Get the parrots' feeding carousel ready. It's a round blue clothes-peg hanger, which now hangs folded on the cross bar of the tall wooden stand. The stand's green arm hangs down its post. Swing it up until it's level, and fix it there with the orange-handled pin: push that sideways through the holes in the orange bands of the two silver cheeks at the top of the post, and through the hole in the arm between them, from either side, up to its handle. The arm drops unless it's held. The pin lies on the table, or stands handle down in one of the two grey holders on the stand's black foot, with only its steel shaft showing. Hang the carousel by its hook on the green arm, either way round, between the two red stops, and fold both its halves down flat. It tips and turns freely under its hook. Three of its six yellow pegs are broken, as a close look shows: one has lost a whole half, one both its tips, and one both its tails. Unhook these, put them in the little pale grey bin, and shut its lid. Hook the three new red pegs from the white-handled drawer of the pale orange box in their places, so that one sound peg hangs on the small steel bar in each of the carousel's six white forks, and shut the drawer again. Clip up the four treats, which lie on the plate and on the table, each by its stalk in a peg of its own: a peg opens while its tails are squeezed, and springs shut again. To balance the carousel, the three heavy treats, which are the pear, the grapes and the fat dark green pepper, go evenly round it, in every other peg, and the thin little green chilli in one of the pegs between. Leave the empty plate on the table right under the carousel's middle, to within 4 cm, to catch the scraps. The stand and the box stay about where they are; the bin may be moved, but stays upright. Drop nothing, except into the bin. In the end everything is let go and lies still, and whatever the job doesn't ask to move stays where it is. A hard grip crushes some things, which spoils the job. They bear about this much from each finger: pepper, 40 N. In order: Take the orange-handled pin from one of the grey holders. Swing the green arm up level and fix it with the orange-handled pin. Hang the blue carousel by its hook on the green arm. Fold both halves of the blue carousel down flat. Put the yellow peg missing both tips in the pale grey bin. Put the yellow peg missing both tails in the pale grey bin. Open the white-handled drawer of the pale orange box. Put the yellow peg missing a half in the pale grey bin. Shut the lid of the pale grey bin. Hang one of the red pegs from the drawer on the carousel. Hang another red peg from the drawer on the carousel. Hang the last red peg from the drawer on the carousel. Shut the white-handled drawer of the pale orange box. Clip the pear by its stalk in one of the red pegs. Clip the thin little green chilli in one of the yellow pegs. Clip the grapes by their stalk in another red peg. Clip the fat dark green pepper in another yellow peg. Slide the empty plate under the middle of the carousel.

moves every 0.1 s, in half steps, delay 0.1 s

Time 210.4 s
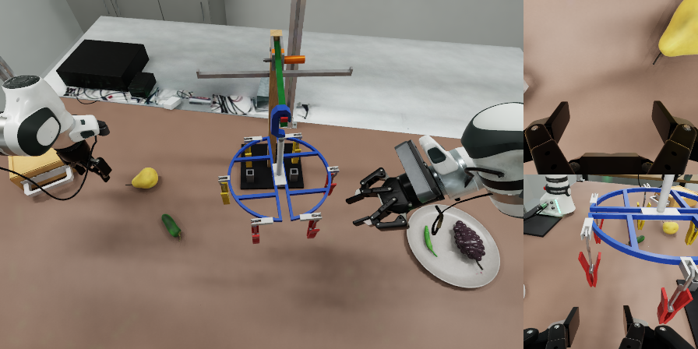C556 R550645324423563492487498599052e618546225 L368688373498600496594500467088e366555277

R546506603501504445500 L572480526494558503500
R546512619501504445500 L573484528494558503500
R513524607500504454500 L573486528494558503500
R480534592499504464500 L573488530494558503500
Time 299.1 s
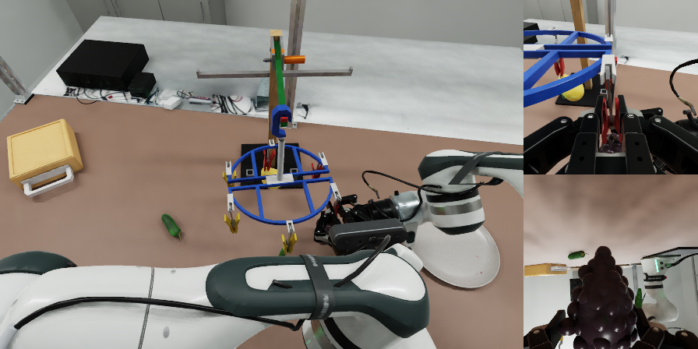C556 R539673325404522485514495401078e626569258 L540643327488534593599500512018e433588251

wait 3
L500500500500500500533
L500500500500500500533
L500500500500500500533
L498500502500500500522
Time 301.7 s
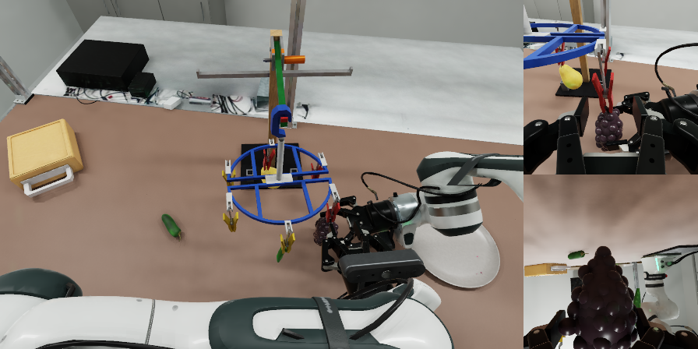C556 R538674325403520486513494401078e626570259 L543643314491534594600499510051e434587246

R481526523 L487498496498494502500
R485522520 L487498496498494502500
R486520518 L489498495
R490516517 L493498495
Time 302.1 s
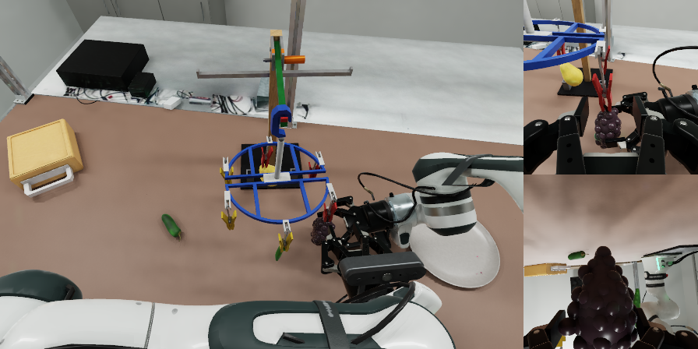C556 R537676326403520485514493401078e626572260 L542643313490534593599500511051e434587245

R492514515 L497498494
R492512515 L501498494
R492512513 L503498495
R493512511 L504498497
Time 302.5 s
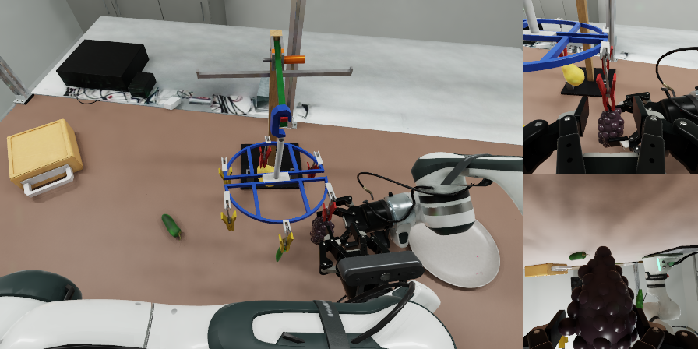C556 R536676327403520486513494401078e626573261 L541642313488534593599500513051e434587245

R495510507
R499506504
hold
L502504502
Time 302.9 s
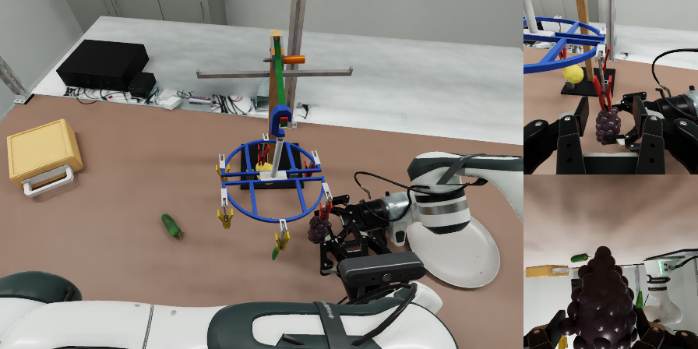C556 R535678328403521486513495401078e625574261 L541642313488534593599500513051e434587245

R504500499 L502504502
R504498497 L502504502
R504498497 L502504502
R504498497 L502504502
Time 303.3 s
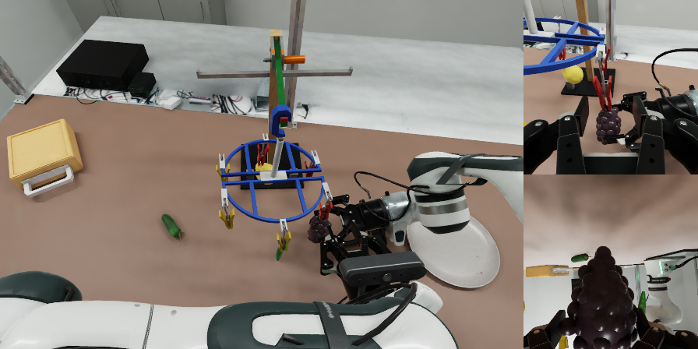C556 R535678328403521486513495401078e625574261 L541642313488534593599500512051e434587245

R504498497
R502498498
R502498498
R501498496
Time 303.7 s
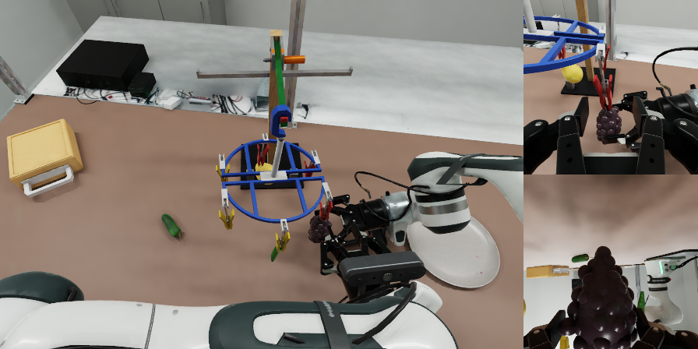C556 R535678329403521486513495401078e625574261 L541642313488535593599501513051e434587245

R501498496
R501498496
R501498496
R501498496
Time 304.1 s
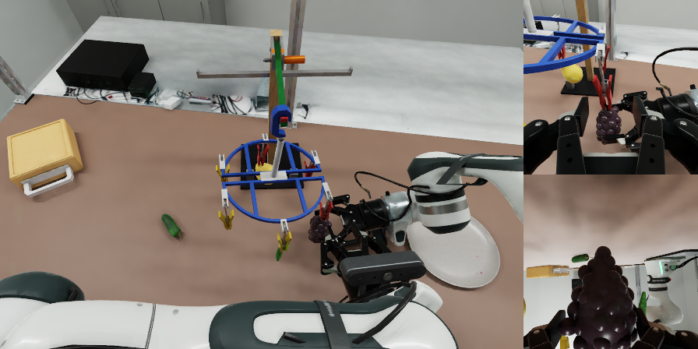C556 R535678329403521486513495401078e625574261 L542642313488535593599500513051e434588245

R501498496
R501498496
R501498496
R501498496
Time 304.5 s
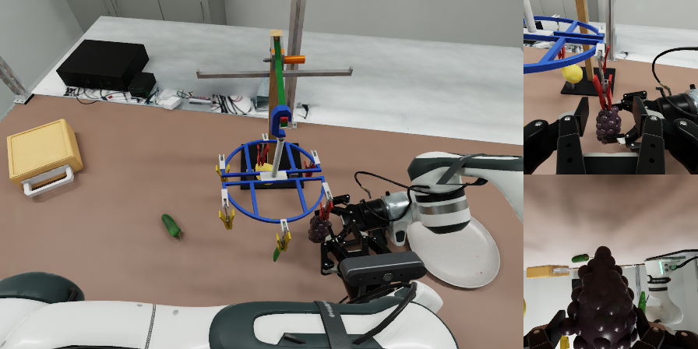C556 R535678329403521486513495401078e625574261 L542642313488535593599500513051e434588245

R501498496
R501498496
R501498496
R501498496
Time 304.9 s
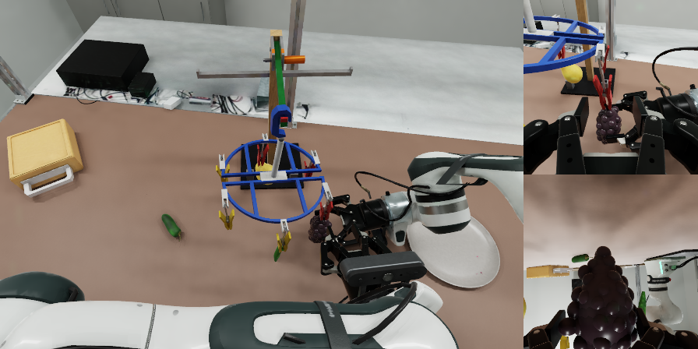C556 R535678329403521486513495401078e625574261 L542642313488535593599500513051e434588245

R499498496
hold
hold
hold
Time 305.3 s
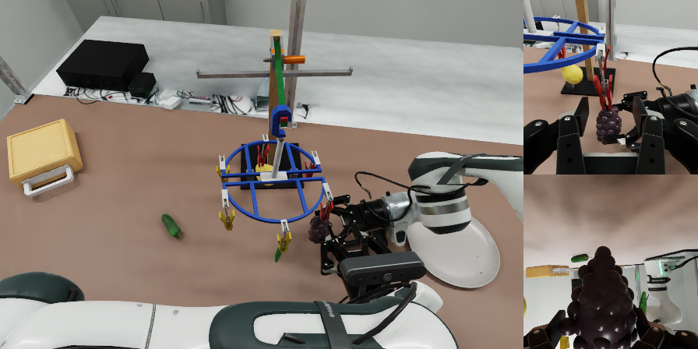C556 R536678328403521486513495401078e625574261 L542642313488535593599500513051e434588245

hold
hold
hold
hold
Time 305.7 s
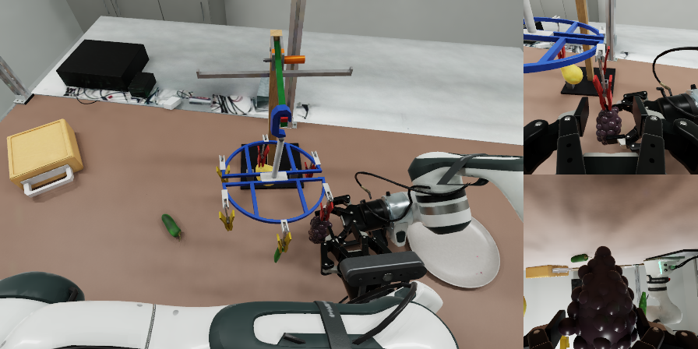C556 R535678328403521486513495401078e625574261 L542642313488535593599500513051e434588245

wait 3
R500500502500500500514 L501500476
R500500502500500500511 L502500453
R500500502500500500511 L503500433
R500500502500500500507 L504502423
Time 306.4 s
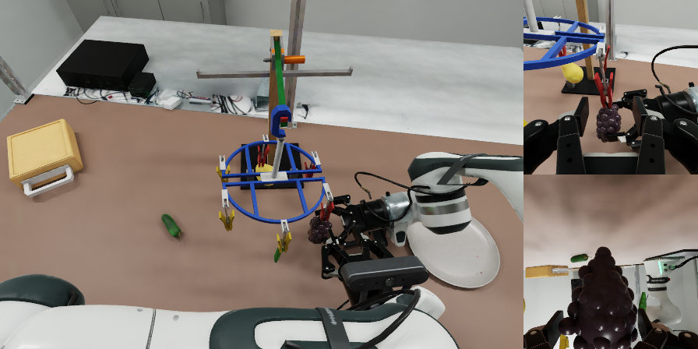C556 R535678328403521486513495401085e625574261 L542642310488534593599501512051e435587244

L483508432497498496500
L462514443493496495500
R539492507 L443518455491494493500
R577482514 L430516463491492493500
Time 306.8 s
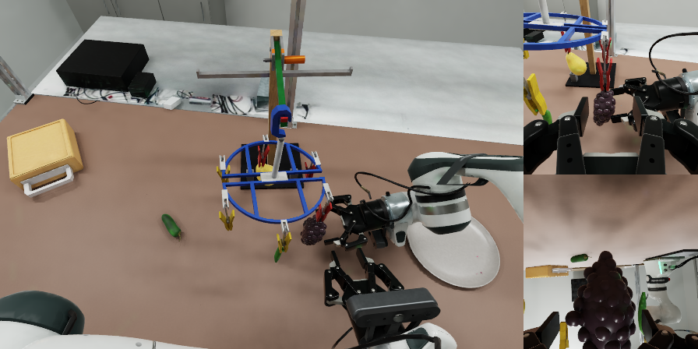C556 R536678328403521486513495401088e626574261 L541643299488535593599502512051e435586240

R614480495499490490460 L409514472489492491500
R638480473498482482460 L394514476489492491500
R614492436494470469461 L383516484486492490500
R582502408492462459478 L377518486486494490500
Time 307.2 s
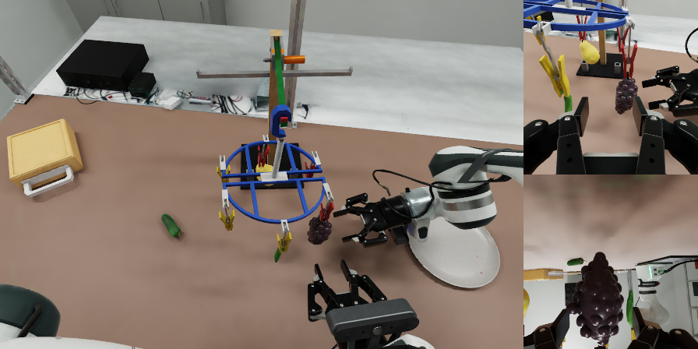C556 R551676327406526480520496402063e628571259 L532646293485540590599501517051e430579240

R547514385494456452494 L365524490484494488500
R527520375495454448500 L355530489482494486500
R519522374497454446500 L337534492480492487500
R520522380499456446500 L326536495478490485500
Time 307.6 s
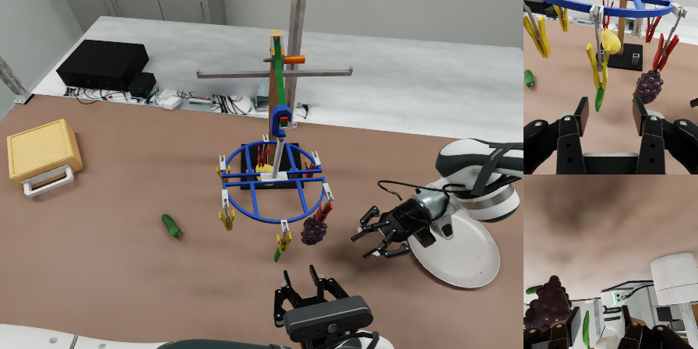C556 R561678311421545458540488409048e626564253 L516650291482547586598499521051e420566242

R521522390505460445500 L318538501477488483500
R523522400511462444500 L315538505476486483500
R520520407515462444500 L312540512476484483500
R516516411518462443500 L315542517475484481500
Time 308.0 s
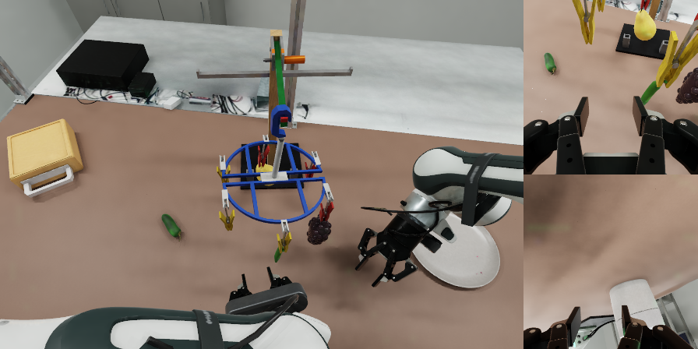C556 R563680294447563443557476421048e619557245 L494656292479558579596497527051e406554242

R509512418522464442500 L318544527473482479500
R504508425527464444500 L321546532473482479500
R497504432531464447500 L324548544471480478500
R491502437535464449500 L329548550469478478500
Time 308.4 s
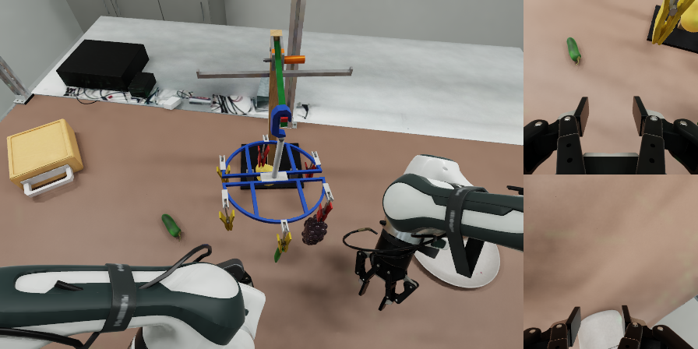C556 R564682281480578441565466432048e612551235 L471663296478569569594496535051e390546240

R485498446540466452500 L339550560467478478500
R480494454542466456500 L348552569465478479500
R473490463545466460500 L364554581465478479500
R468486470547466461500 L377556587463478479500
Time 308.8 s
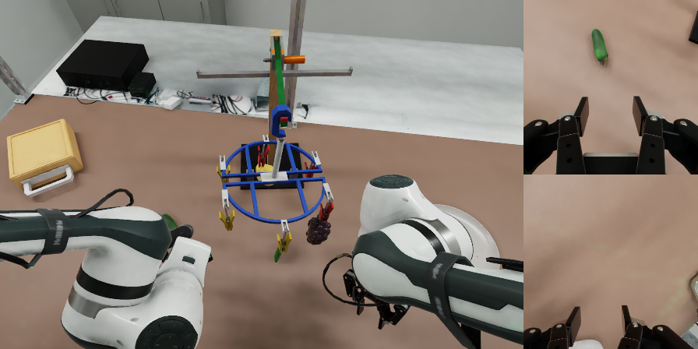C556 R562681272511589455569461440048e607547224 L449672308477581554589495546051e378542239

R459484479550466465500 L396558597463478479500
R452482486552464469500 L413560603465478479500
R443478494555464474500 L434564610465478479500
R437474500556464478500 L453572617465478479500
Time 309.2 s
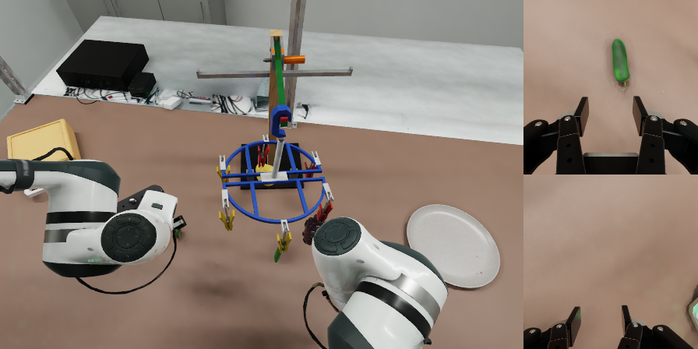C556 R556678268536592482573460445048e604545216 L432679324479591536583497555051e375542245

R428470508556464484500 L473578615469480482500
R423466514555462486500 L487586611476482485500
R414460522555462490500 L499586581485486490500
R405456529555460492500 L507582554491490491500
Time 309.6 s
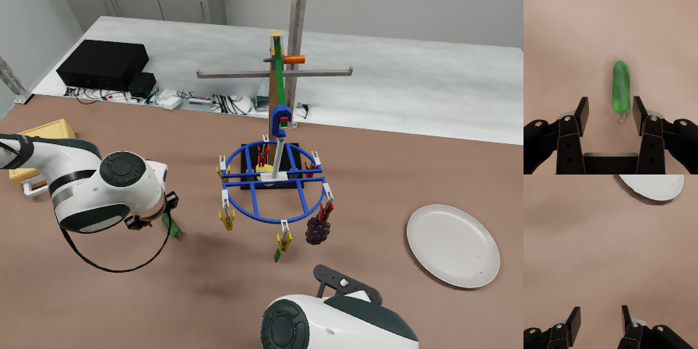C556 R547674269546587516580467451048e601544211 L425688339484597519578501563051e379547257

R396450536554460497500 L510556529495494493500e518532558
R389448541554460499500 L508530515497496494500e504516532
R379448549551460503500 L504506512499496494500
R372450554549460505500 L501494510501496496500
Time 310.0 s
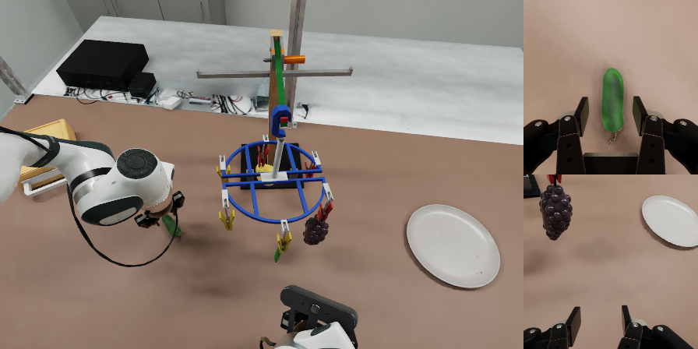C556 R534665275540576551590477462048e599544209 L426698343485598515577502564051e383552267

R363452561547458508500 L499492508501496496500
R356452566546458510500 L497494505
R346452571542456512500 L496496503
R339452576540454515500 L498496500
